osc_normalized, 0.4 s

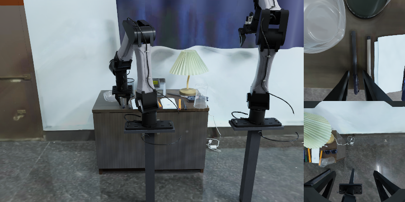R 274 -278 493, 47 0 -88, -2 -100 -1, 92. L 296 355 190, 29 -1 -96, 3 -100 2, 32. Camera -1026 257 691, 94 -4 -35, -4 -100 -1

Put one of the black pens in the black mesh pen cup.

[0.000, 0.000, 0.000, 0.000, 0.000, 0.000, -1.00, 0.003, 0.002, -0.063, 0.001, 0.006, 0.002, 0.30]
